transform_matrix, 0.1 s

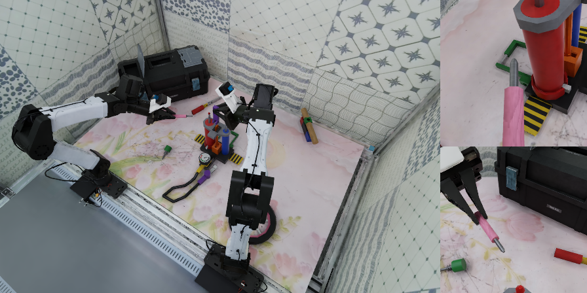R 362 -10 285, 1 93 -38, 100 -1 0, 12. L 317 176 182, 54 -68 -49, -84 -50 -23, 11. Camera -131 -339 964, 46 30 -84, 54 -84 0
right matrix: 0.005 1.000 0.013 0.362 0.376 -0.014 0.927 -0.010 0.927 0.000 -0.376 0.285; gripper: 0.012
left matrix: 0.089 -0.837 0.540 0.317 -0.536 -0.498 -0.682 0.176 0.840 -0.228 -0.493 0.182; gripper: 0.011

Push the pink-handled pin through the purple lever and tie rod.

right gripper: 0.000
left matrix: -0.112 -0.909 0.402 0.323 -0.575 -0.271 -0.772 0.159 0.810 -0.317 -0.492 0.202; gripper: 0.000
